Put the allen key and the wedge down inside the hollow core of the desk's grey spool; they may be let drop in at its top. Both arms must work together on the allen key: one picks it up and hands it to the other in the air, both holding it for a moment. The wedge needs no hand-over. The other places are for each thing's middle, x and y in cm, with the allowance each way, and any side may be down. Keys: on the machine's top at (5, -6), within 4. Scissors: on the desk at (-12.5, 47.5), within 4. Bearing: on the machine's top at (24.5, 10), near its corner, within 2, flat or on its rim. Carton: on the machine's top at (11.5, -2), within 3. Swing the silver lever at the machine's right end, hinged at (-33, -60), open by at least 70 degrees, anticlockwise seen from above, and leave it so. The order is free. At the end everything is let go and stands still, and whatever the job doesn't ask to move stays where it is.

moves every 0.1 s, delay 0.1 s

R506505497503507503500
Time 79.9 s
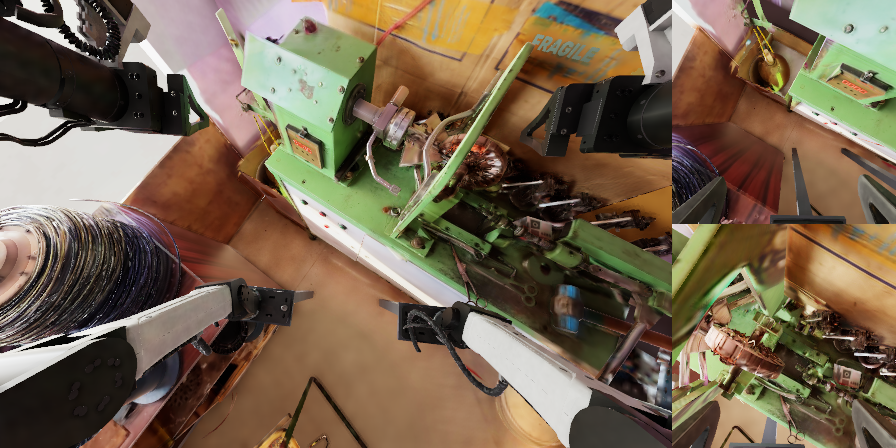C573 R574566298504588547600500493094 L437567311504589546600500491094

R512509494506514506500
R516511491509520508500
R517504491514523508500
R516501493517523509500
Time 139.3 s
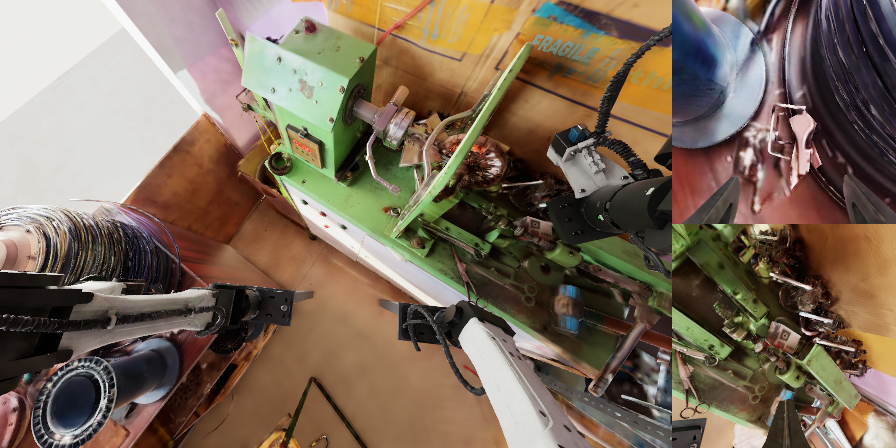C573 R594590280540587529586454521000 L372656231458586470444502583074

R519538510493489502500 L497498500
R510533509495490504500 L497499501
R510533511496489503500 L497499501
R512534511496488502500 L497499500
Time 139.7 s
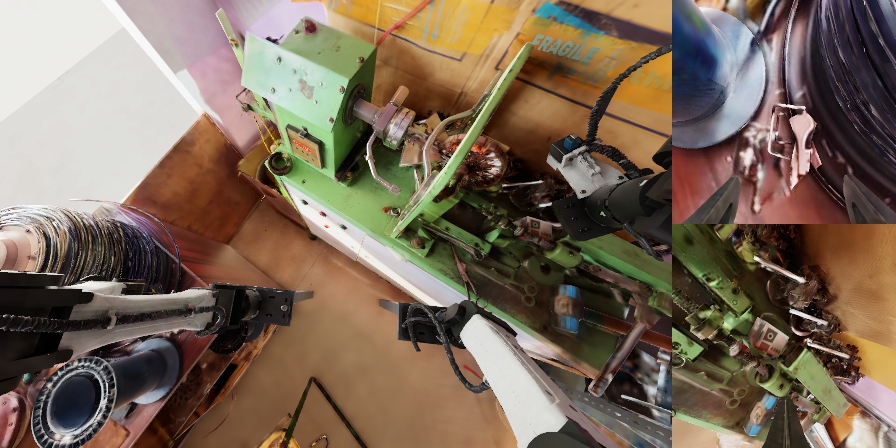C573 R603597282542587524583452528000 L372656231458586470444502583074

R517541511495488502500 L497499500
R510536509496489503500 L498499500
R509536512497488502500 L498499501
R509538515497487501500 L498499501
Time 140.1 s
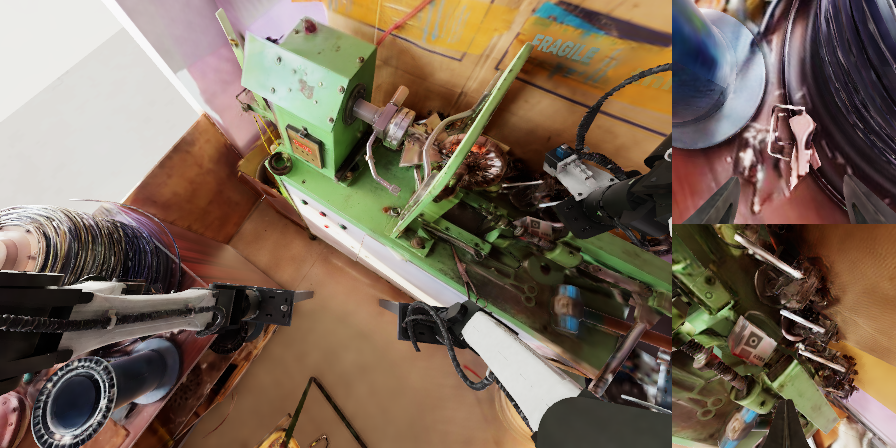C573 R612604285545587521579451537000 L372656231458586470444502583074

R511544515496486501500 L498499500
R506538511497488502500 L498499501
R503533509498490503500 L498499500
R500530509499492504500 L498499500
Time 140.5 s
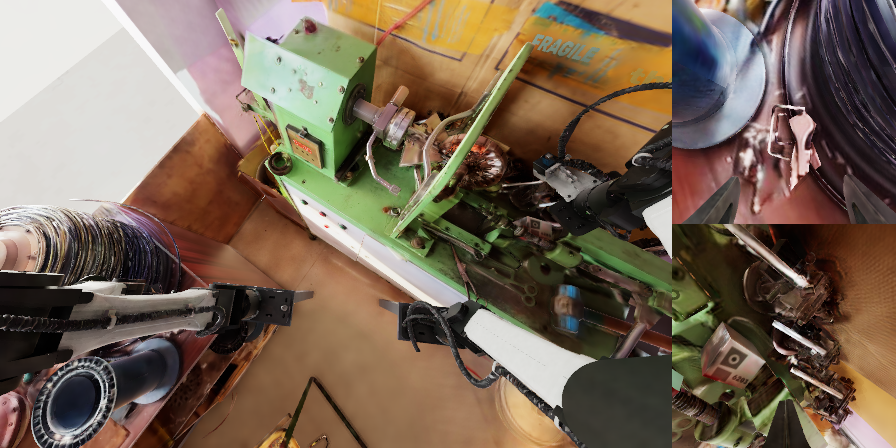C573 R618613289546586521573449546000 L372656231458586470444502583074

R497533507498493506500 L498499500
R494533504497494508500 L498499501
R490526501498495508500 L498499501
R489524500498496508500 L498499501
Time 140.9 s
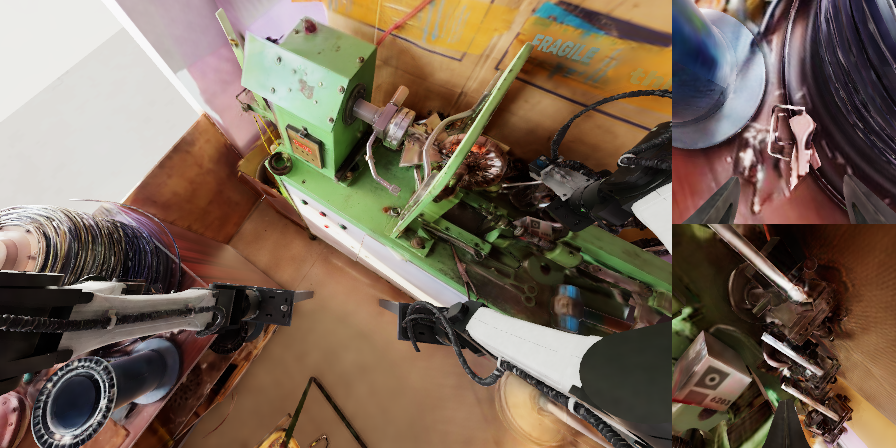C573 R622618292547586520570450550000 L372656231458586470444502583074

R488522500498497509500 L498499500
R488524499498497510500 L498499500
R489522499498498510500 L498499501
R490519501499498509500 L498499501
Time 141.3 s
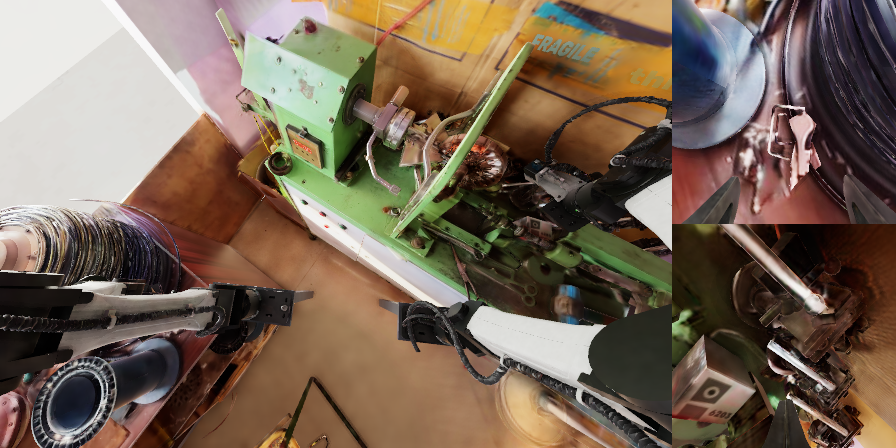C573 R623622292545587518571453552000 L372656231458586470444502583074

R491517502499498509500 L498499500
R490515502500498508500 L498499500
R489512501500498508500 L498499500
R488510500501498508500 L498499501
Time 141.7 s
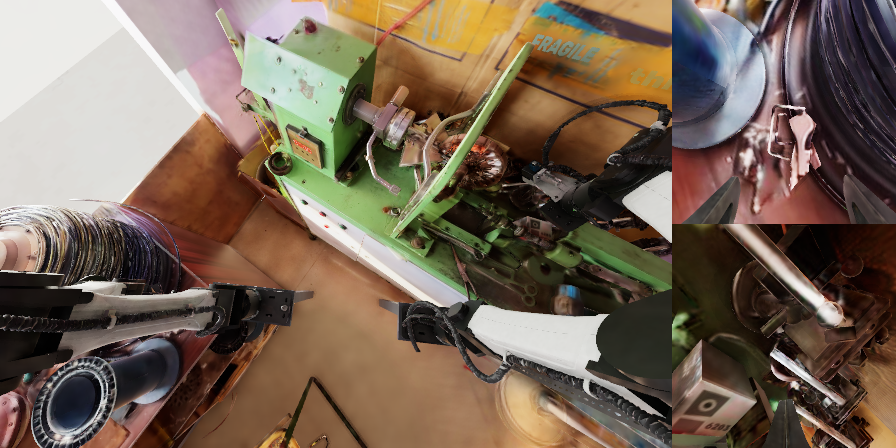C573 R624625292544589516572455553000 L372656231458586470444502583074

R487509500501498508500 L498499501
R487510499501498508500 L498499500
R486510499501498508500 L498499500
R486510499501497508500 L498499501
R486510499501497508500 L498499501
R486510499501498508500 L498499501
R486510499501498508500 L498499500
R486510500501498508500 L498499500
R486510499501498508500 L498499501
R486510499501498508500 L498499500
R486510499501498508500 L498499500
R486510499501498508500 L498499500
R486510499501498508500 L498499500
R486510499501498508500 L498499501
R487510499500498507500 L498499500
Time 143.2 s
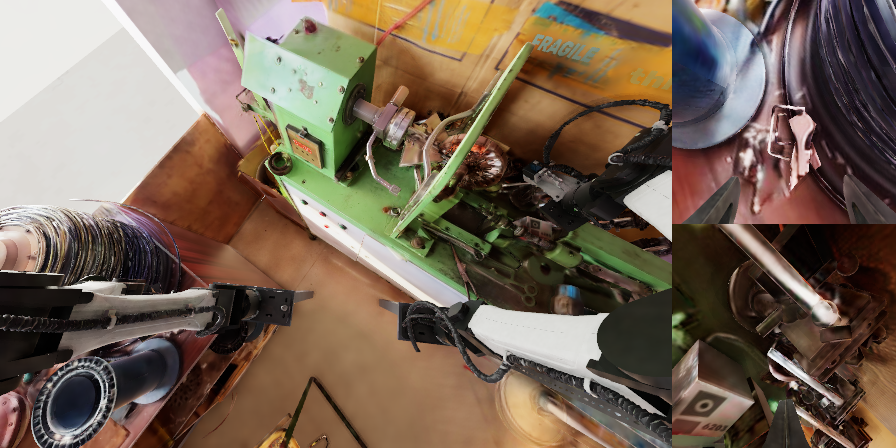C573 R624625293543589517572455553000 L372656231458586470444502583074

R488509498500498506500
R488509497499498506500
R489509497499499506500
R489509497499499506500
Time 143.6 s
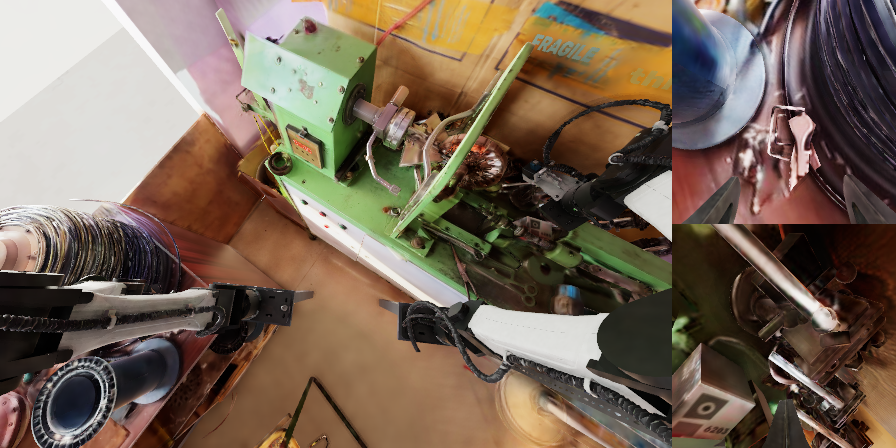C573 R623625293542589518572455553000 L371656231458585470444502583074

R489509497499499506500
R489509497499499505500
R489509497499499505500
R489509497499499505500
R489509497499499505500
R489509497499499505500
R490509496499499505500
R491508496499499505500
R494505498499500503500
R496503499
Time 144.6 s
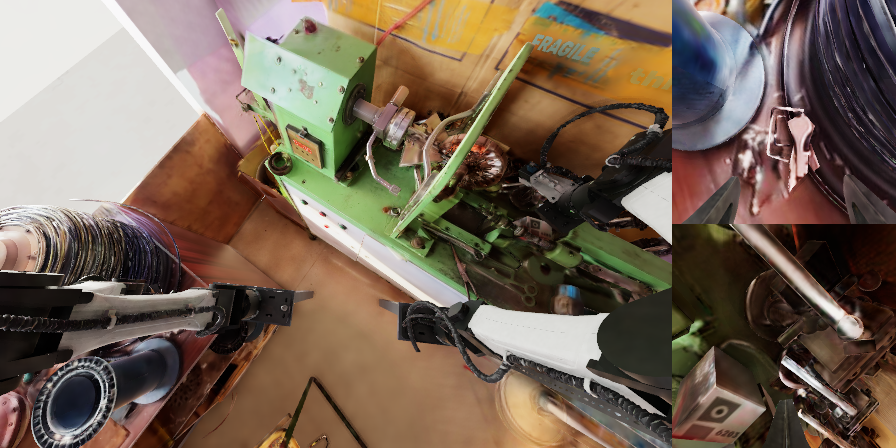C573 R622626292539590518573458554000 L371656231458585470444501583074

R497502499
R498502498
R498502499
R498502499
R498502499
R499508499498500503500 L498507500
R499515500497500504500 L496515499
R499518500496500505500 L495521498
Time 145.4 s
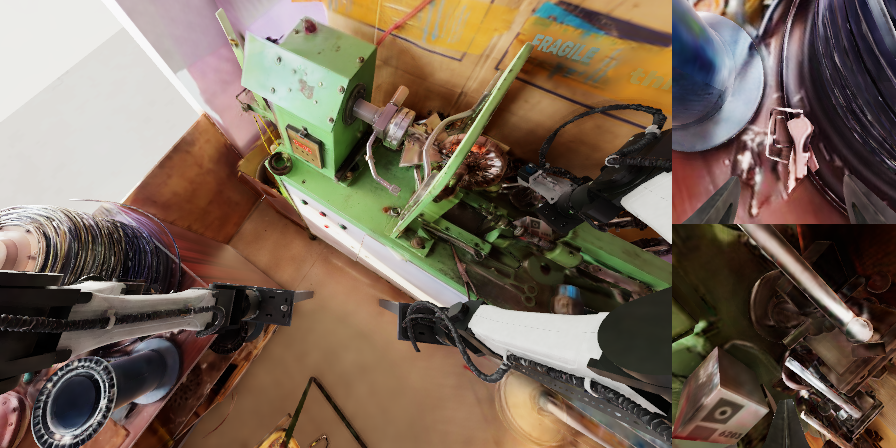C573 R621628292538591516574460554000 L371657231458585470444501583074

R499515500496500504500 L493521498
R498506499 L491517498
R497500498 L490514498501501503500
R495498497 L492511498
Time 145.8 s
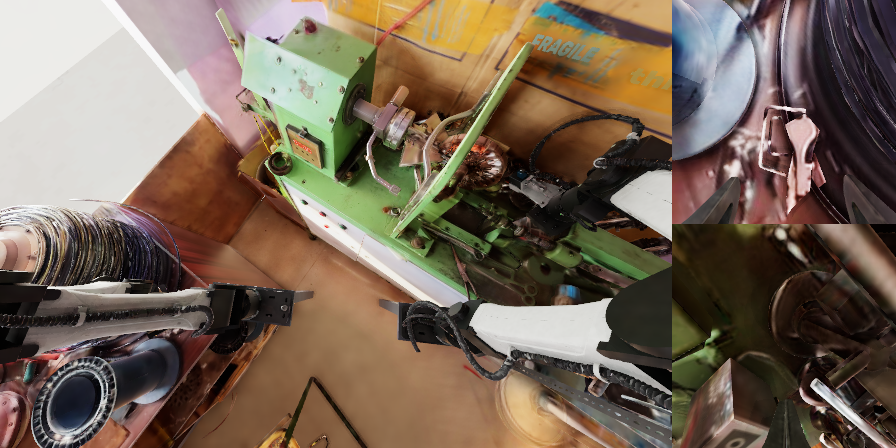C573 R620633291534593512575465556000 L370664231459586470444502583074

R493498495 L495510499
R491497492 L496508500
R491495492501500500500 L497509500
R492492493 L499507501
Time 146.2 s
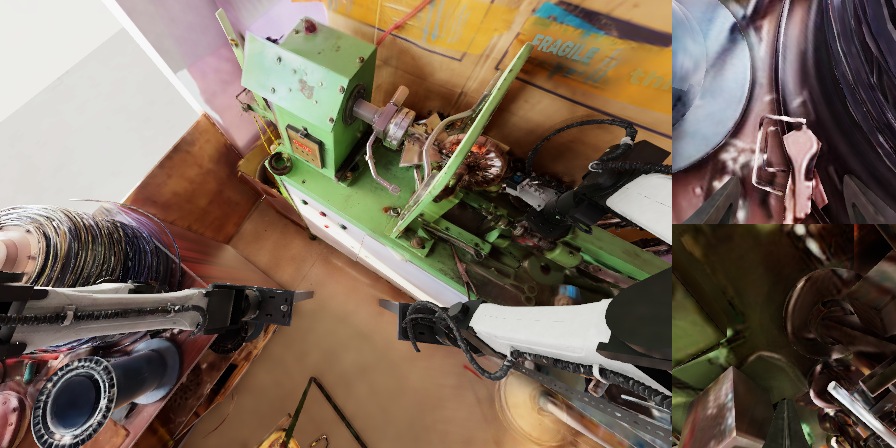C573 R618635289532594510576468557000 L368667230457585469443501582074

R493491494 L501505501
R492492493 L503504502
R491492493 L504504501
R491493493502499499500 L504504501501502498500
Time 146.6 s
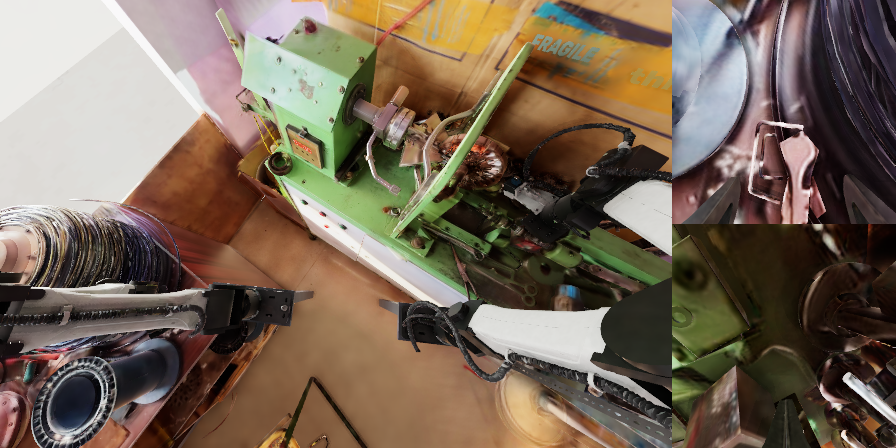C573 R617635287533594511576467557000 L367667230456584469443500582074

R491493494 L504504502501502498500
R493493496 L504504502501502498500
R493493497 L504505501501502498500
R492493496 L504505501501502498500
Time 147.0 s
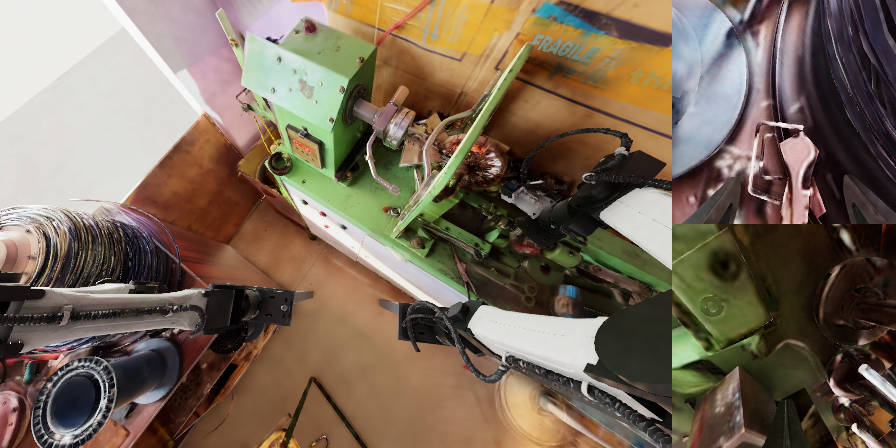C573 R615634285533594511576467557000 L367667230456584469443500582074

R492493497 L505505502501502498500
R494494498 L505504502501502497500
R496494500 L505504501501502497500
R496494501 L505505501501502497500
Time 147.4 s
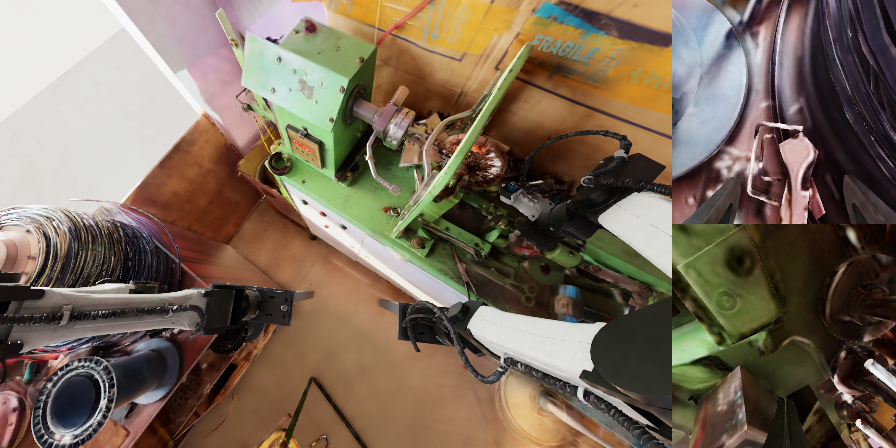C573 R614634284533594511575467557000 L367667230456584469443500582074

R496494501 L506505502501502497500
R496494501 L506505502501502497500
R496494501 L506505501501502497500
R496494501 L506505502501502497500
R497495501 L506505502501502497500
R498496501 L506505502501502497500
R499498501 L506505501501502497500
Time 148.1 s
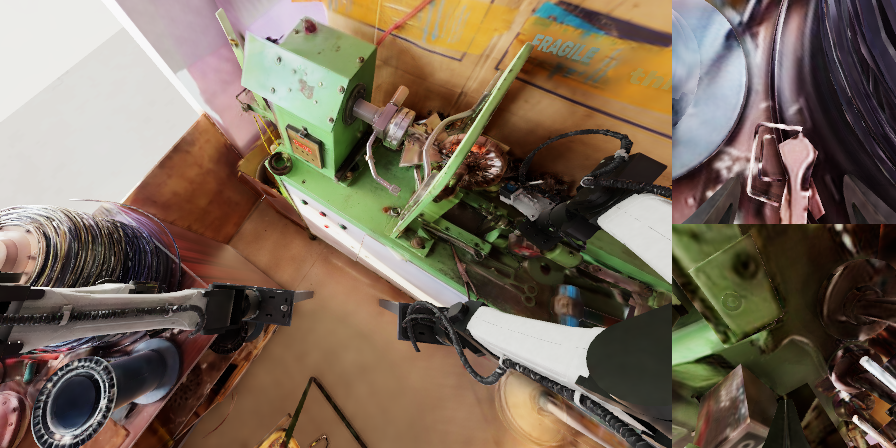C573 R613633284534593513575465557000 L367667230456584469443500582074

L506505501501502497500
L506505502501502497500
L506505502501502497500
L505504501501502497500
L506505501501502497500
L506505502501502497500
L506504502501501497500
L506505501501501497500
L506505502501501497494
L506504502501501497494
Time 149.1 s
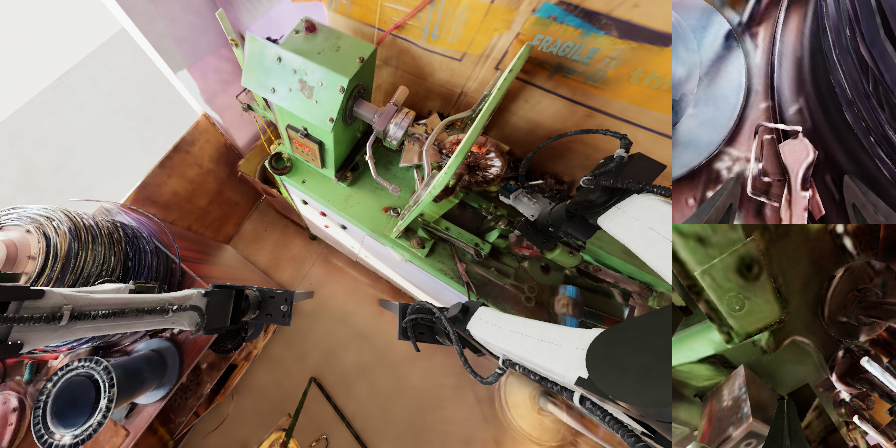C573 R613633284533593513575466557000 L367667230456584469443500582073

L505504502501501497488
L506505502501501497488
L506505501501501497488
L506505502501501497488
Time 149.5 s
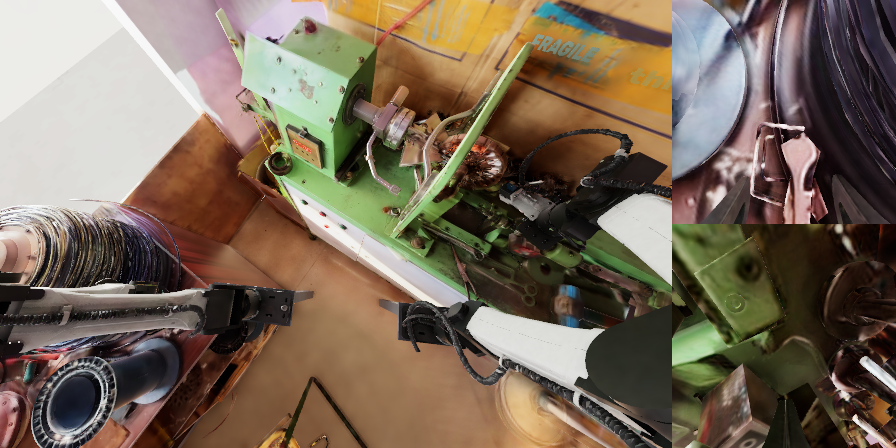C573 R613633284533593513575466557000 L367667230456584469443500582055

L506505502501501497488
L506504501501501497488
L506504501501501497494
L506505502501501497494
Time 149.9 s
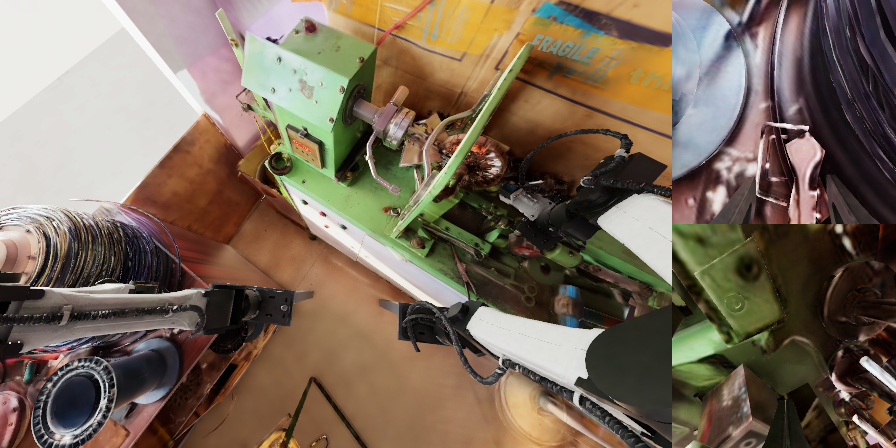C573 R613633284533593513575466557000 L367667230456584469443500582050

L506505502501501497494
L506504501501501497504
L506505501501501497500
L506504502501501497500
L506504502501501497500
L506505502501501497500
L506504501501501497500
L506504501501501497500
L506505501501501497500
L506504502501501497500
L506504502501501497500
L506505502501501497500
L506505501501501497500
R503493504502500498500 L510495500501501497500
R505487507504499497500 L513486499501501497500
R505474506508500494514 L515472500501502497500
R503464503511500492505 L516462502501503497500
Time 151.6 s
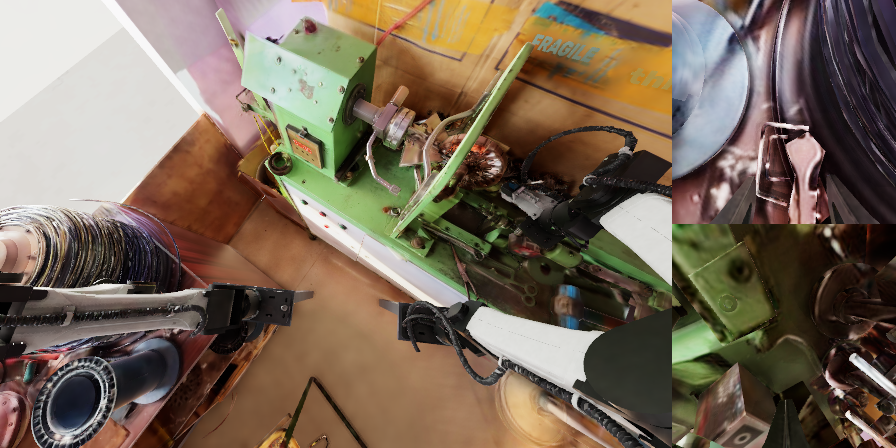C573 R613631285535592515574463556001 L366664230455584469443500582050

R499463496513503494506 L522469510501510494500
R496469490514506498500 L529482518500515490500
R492484481514510505516 L536496526500522487500
R490496475514514511513 L537502532499526486500
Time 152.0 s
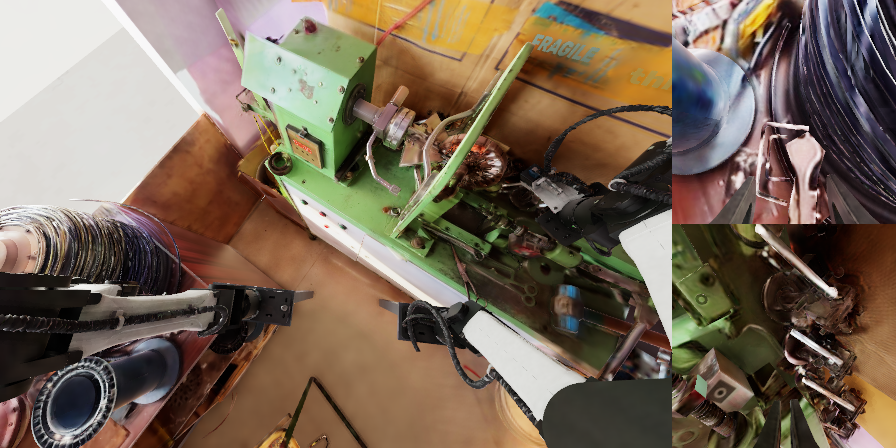C573 R614615286544585530571447547010 L366651232449582472449498586050

R488505472514515515519 L533502535499528487500
R487507473516515516513 L529499536500529489500
R486511475516516517519 L527499535500529490500
R486512476517516517513 L529499534500529491500
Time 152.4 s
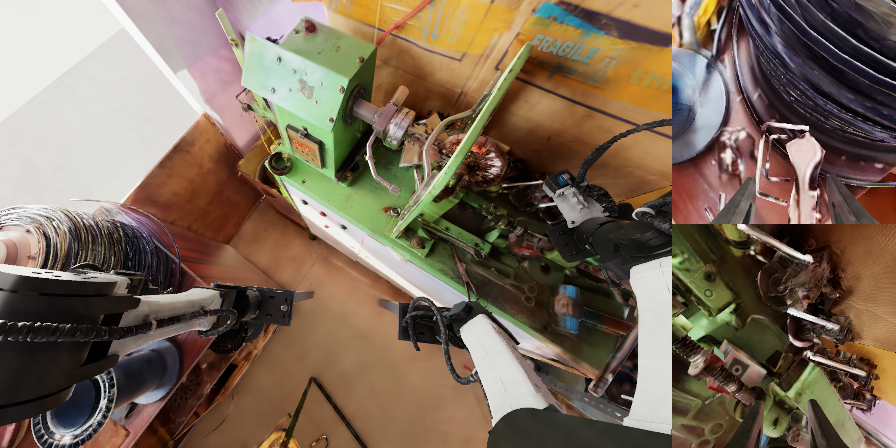C573 R612612276541583538583449523038 L372647243449585485475502597050

R486515479517515517518 L529500534499530491500
R486517479517515518512 L529499533499530491500
R485518482517515518517 L528499533499530492500
R485518484518515518512 L527498533499530492500
